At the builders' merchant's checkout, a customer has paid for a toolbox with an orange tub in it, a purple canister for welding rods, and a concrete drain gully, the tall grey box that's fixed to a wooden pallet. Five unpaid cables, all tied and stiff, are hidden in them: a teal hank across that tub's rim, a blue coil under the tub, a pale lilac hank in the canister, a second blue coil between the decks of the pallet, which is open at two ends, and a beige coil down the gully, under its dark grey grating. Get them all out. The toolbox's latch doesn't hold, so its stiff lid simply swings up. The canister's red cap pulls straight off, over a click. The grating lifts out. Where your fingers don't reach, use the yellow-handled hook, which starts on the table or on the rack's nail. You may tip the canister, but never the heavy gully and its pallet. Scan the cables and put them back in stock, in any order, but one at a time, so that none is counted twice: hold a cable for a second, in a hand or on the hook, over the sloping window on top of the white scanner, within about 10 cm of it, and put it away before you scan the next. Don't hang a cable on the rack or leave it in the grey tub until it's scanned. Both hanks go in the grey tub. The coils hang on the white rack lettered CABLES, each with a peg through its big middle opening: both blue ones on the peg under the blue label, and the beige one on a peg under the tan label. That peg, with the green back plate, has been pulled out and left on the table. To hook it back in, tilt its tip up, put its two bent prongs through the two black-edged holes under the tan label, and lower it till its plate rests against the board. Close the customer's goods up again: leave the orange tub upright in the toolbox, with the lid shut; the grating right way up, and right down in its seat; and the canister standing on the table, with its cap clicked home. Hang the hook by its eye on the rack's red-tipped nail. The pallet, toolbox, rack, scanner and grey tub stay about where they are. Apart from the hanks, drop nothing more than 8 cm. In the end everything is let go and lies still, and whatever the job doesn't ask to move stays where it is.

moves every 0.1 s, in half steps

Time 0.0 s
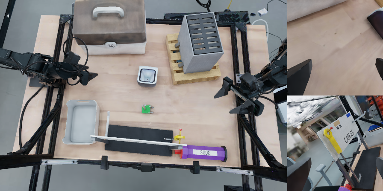C574 R566677289410493458461551576080 L440717340570565530566456439080

R480484541522514491489 L536480466496524506488
R462468584543528480489 L573464434493546514488
R467462612551534469486 L596452421494558508486
R482466615546534464491 L600456425498558500492
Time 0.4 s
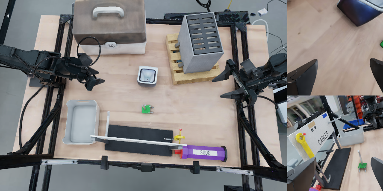C574 R560671306404516477483533593065 L453710329571570506548458423064

R498472620540534458485 L601460433502556492489
R508476624536532452489 L605456433503556486493
R520482625531524446480 L603454435507556480487
R526486625527516441485 L603452435509554474490
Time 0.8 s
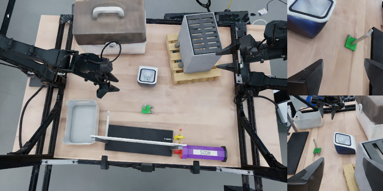C574 R563667332414551505510509599043 L473703315575563480511458410050

R528498625519502441491 L601452435509550470480
R528506623511490443500 L599452433508550468485
R526520619504474452500 L597448429510548463491
R524532615498464458500 L593446427510546461500
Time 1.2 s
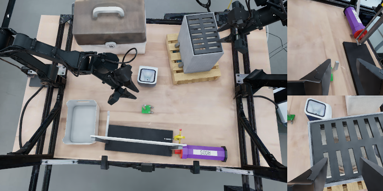C574 R568670357439579502502499600039 L492693302577547457471466410032

R504546580495472474500 L588444424510542457500
R484548539497482488500 L584444422510540457500
R485534515498494496500 L578446412508540458500
R496512504 L574444410506538456500
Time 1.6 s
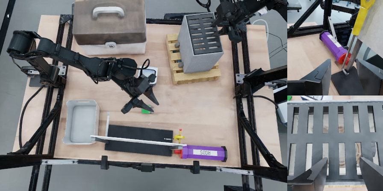C574 R566678365446584494491501600039 L509683286573528438440484422032

L568444407504536454500
L559444401504536456500
L533466440503520474500
L511488481500506492500
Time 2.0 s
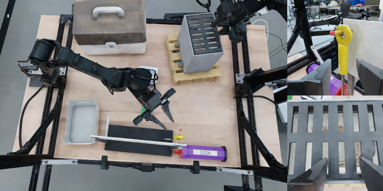C574 R567678365446584495491501600039 L518676272565513425424502435032

hold
hold
hold
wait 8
R490498498498498500500 L511506477502502500500
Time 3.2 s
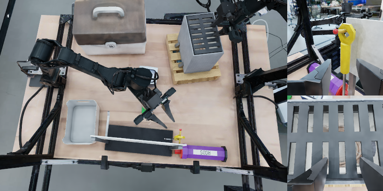C574 R566678365446584494491501600039 L519676272565513425424501435032

R480496497 L524512455
R486498499 L528508453502502500494
R496500500 L524504463500502500494
L523502471
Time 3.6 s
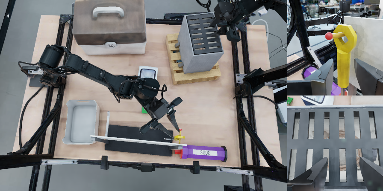C574 R564678365446584493490502599039 L523678264564514424423502436027

L521504473
L513504485
L504500494
L500502500500500500473
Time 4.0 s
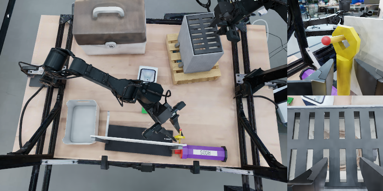C574 R564678365446584493490502599039 L526678260563514424423502436027

L500500500500500498473
L500498500500500498483
L500502500500498500483
L500500500500498500483
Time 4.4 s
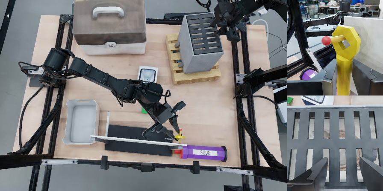C574 R564678365446584493490502599039 L526678260564513424423502436018

hold
hold
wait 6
R496506498 L500494506
R494512498500498500500 L501486514
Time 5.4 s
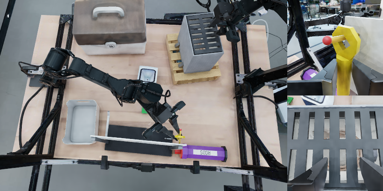C574 R564678364446584493489502599039 L526678261564514425424502435018

R492516498 L501488524
R490514498 L503490530
R494510500 L504490536
R498504500 L504490536
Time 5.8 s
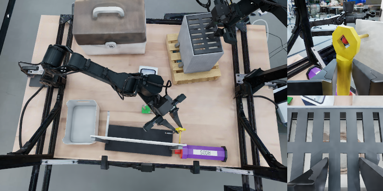C574 R562680364446584493489501599037 L526676267564513425424502435018

R500502500498500498462 L502482544
R500504500498500498462 L504476550
R500502500500500500465 L502480532
R500502500500500500465 L501490512
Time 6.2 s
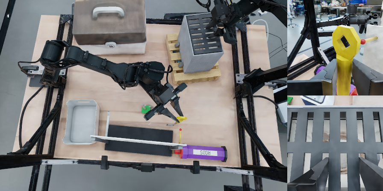C574 R562680364446584493489501599036 L527673275564513425424501435018

R500502500500500500465 L498498496
hold
hold
L500496500
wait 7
R500482498 L465476516502496506490
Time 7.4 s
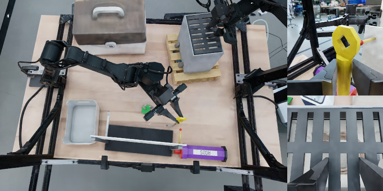C574 R562680364446584493489502599036 L526672275564514425424501435018

R500460498 L427452532503492514490
R480440491498502498490 L408440539501486514490
R459436482496504498490 L406442535498484510490
R422454464494506500490 L405444531498484506490
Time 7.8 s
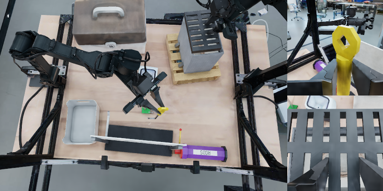C574 R556670361447584492490504599036 L508660281570519431430497429018

R395472451492506502490 L405442531496486502490
R381490446490504504490 L405440531494486496490
R381498448490502506490 L405440531494488492490
R381512450492500506490 L405438527493492488490
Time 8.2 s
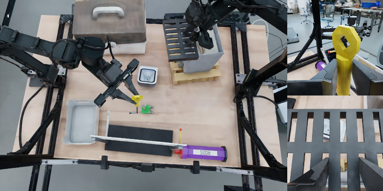C574 R533669350445582487492510599036 L489647287576514436436497423018

R382522452494500504490 L405438527491494486490
R384534456 L445464517496496490490
R386544462496500502490 L484490505
R390554467
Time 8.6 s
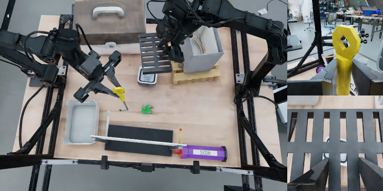C574 R510677341444582485492513599036 L479640289578508437437498422018

R395562473
R397572479504504500490
R399578483504506500490
R407584487506508498490
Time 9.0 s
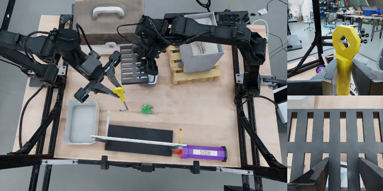C574 R490694337445582488494511599036 L480640289578508438437498422018

R411586490506510500490
R416592492508512500490
R420598494508514500490
R432598495508514500490
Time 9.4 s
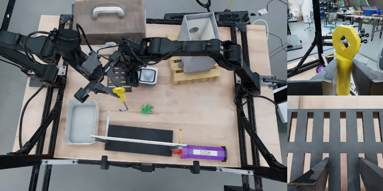C574 R476711335445584495501506600036 L480641289578508438438498422018

R440598497508514500490
R464586498506508500490
R484572501
R494548500
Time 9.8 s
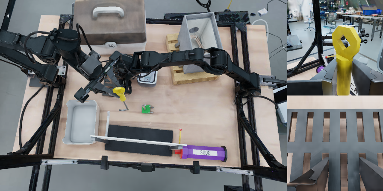C574 R469731335446584502508502600036 L480641289578508438438498422018

R496532502
R498514500500500500514
hold
hold
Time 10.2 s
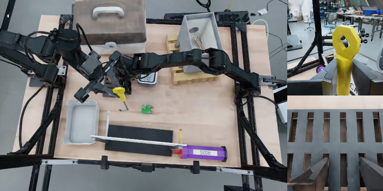C574 R468733335446584502508502600038 L480641289578508438438498422018

R498498498500500502496
hold
hold
hold
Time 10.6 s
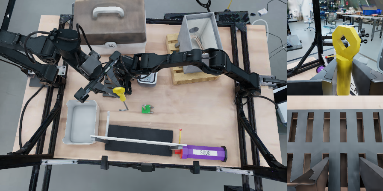C574 R468734335445584502508502600036 L480641289578508438438498422018

hold
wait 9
R518478499
R536454498502502498500
R542440466502482496500
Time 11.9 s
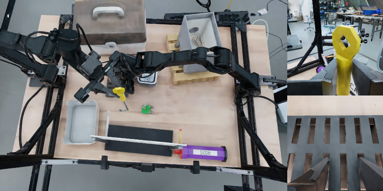C574 R472728334446584502507501600036 L480641289578508438438498422018

R539438432500462494500
R534452410500442492500
R530466408502434492500
R530476426502432494500
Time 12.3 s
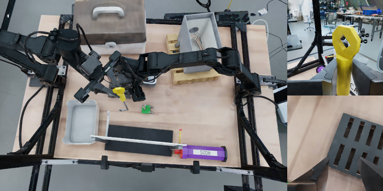C574 R479719317454587482468502595035 L480641289578508438438498422018

R533478438502430496500
R534484460500432500500
R535488472500430504500
R537498486498432506494
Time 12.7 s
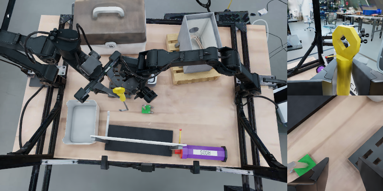C574 R486716310466586463428502569035 L480641289578508438438498422018

R538500494498432508494
R542508496494432510500
R544510494493432512500
R549516484489432511500
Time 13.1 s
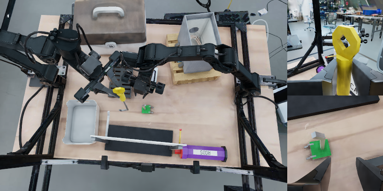C574 R494717308482582446404498528030 L480641289578508438438498422018

R555520477489432511500
R533512482492460506500
R512504493496486502500
hold
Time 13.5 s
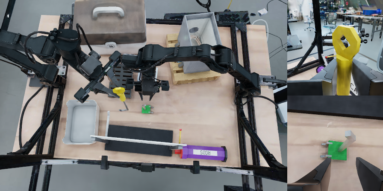C574 R500719305493579439400495505030 L480641289578508438438498422018

hold
hold
hold
R493528478500504492500
R486556455499506482500
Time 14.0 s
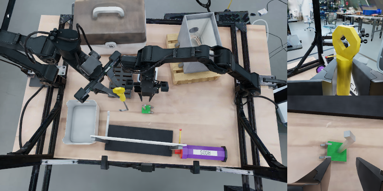C574 R499723303495579439400498506030 L480641289578508438438498422018

R490558452497504480500
R494544462497502484500
R497522484500500490500
R500510494
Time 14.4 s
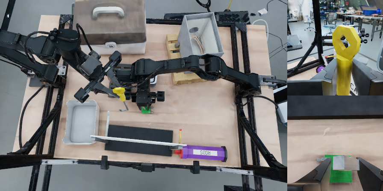C574 R498730296502579438401508507030 L480641289578508438438498422018

R500500500500500500469
R500498504500502500469
R500498502500502500482
R502500500500500500493
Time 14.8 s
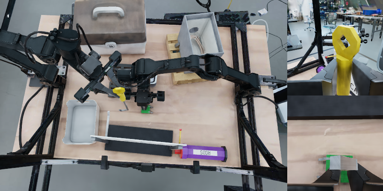C574 R498730296502579438401508507006 L480641289578508438438498422018

R500500500500500500494
R500502500500500500494
hold
hold
hold
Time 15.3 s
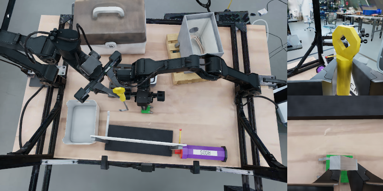C574 R498730296502579438401508507006 L480641289578508438438498422018

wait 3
R502456492501504518494
R507412482502508536494
R501386480497532522494
R499386480488554497494
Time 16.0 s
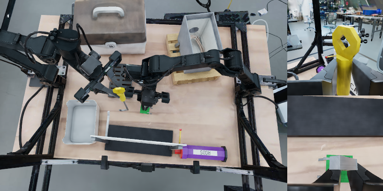C574 R498714293482577439402494521006 L480641289578508438438498422018

R503398480481564483494
R507404476481564481494
R507414474479562481494
R509422474475562481494
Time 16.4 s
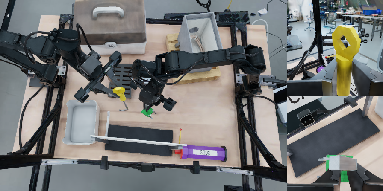C574 R499697289467574441418510557006 L480641289578508438438498422018

R509430476473560481494
R509438478473560479494
R507442480471560481494
R507448480469558481494
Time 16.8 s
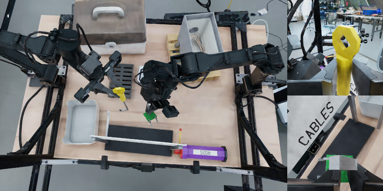C574 R501685284452569445451532581006 L480641289578508438438498422018

R503456486467558482494
R502462490467558482494
R500470490467558484494
R496472490467558486494
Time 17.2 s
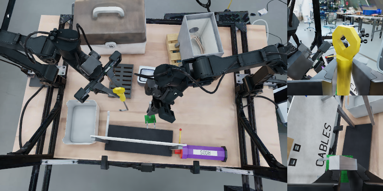C574 R501677281438564454496556582006 L480641289578508438438498422018

R495482470478538491494
R494488450488518497494
R496494462
R497494488
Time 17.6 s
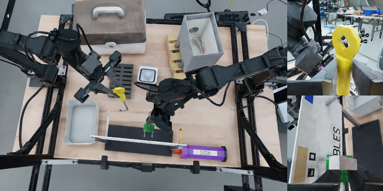C574 R500675274435562457508562578006 L480641289578508438438498422018

hold
R502496500
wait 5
R498496496
R496496492
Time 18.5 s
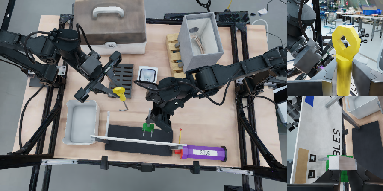C574 R500674274434562457508563578006 L480641289578508438438498422018

R496496492502500502494
R496500494
R496498492
R496498492
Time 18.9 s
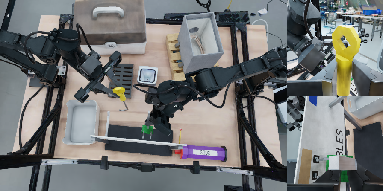C574 R499674272434562458508562578006 L480641289578508438438498422018

R498500492
R498502492
R498500490500500502494
R498502492
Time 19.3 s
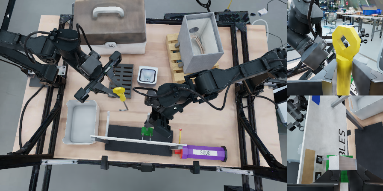C574 R499674270433562458507561579006 L480641289578508438438498422018

R498502496
R500502496
R500502494498500500494
R498500490
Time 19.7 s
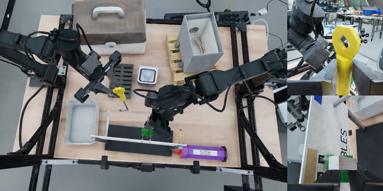C574 R499674270433561458507562578006 L480641289578508438438498422018

R498500490
R498498494
hold
hold
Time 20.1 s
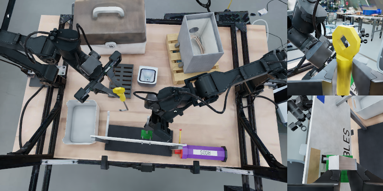C574 R498673268433561457506562578006 L480641289578508438438498422018

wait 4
R500512498474500501494
R502522496448498505494
R502528492434498505494
R501524488434498507494
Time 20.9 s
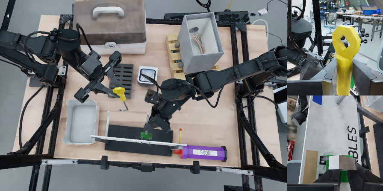C574 R498676268431545443505582557006 L480641289578508438438498422018

R501524486434496507494
R503524484434496507493
R503518486460498502527
R504516492486498497524
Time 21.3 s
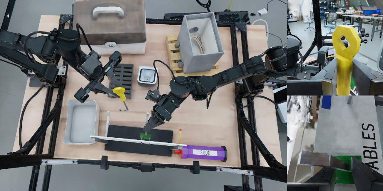C574 R498678265430514430500598519025 L480641289578508438438498422018

R504516492500498494517
R500504500
hold
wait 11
R500496502514498499500
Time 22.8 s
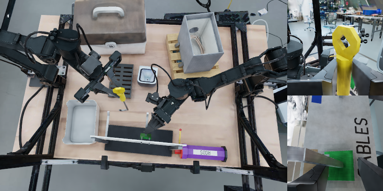C574 R498680264431516430502598521035 L480641289578508438438498422018

R500492506526498497500
R500488508532498496500
R500486510532500498500
R500484508532500498492
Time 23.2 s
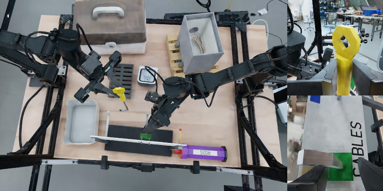C574 R498679266432531433504592539035 L480641289578508438438498422018

R500486510534500496492
R500488506520498499487
R500498502506498500491
R500498498500500500494
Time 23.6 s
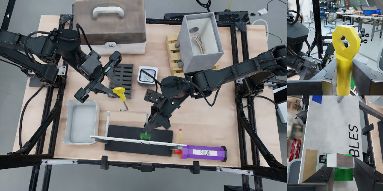C574 R498677268433541438504585552020 L480641289578508438438498422018

hold
hold
hold
hold
R500500500500500500492
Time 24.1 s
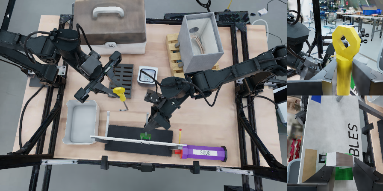C574 R498677267433541438505585552018 L480641289578508438438498422018

R500496500500500502492
R500498500500500500495
hold
hold
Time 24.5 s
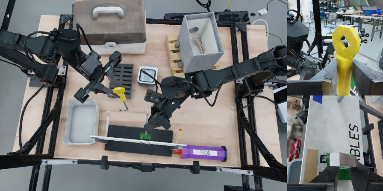C574 R498677267433541438504585552012 L480641289578508438438498422018

hold
R500502500500500500487
R500502500500500500487
R500504500500500500494
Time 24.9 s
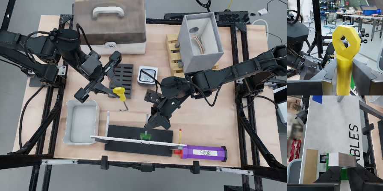C574 R498677267433541438504585552006 L480641289578508438438498422018

R500500500500500500494
R502500500500500500494
hold
hold
L498496502
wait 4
R500496500506500500494
R502496500512502497494
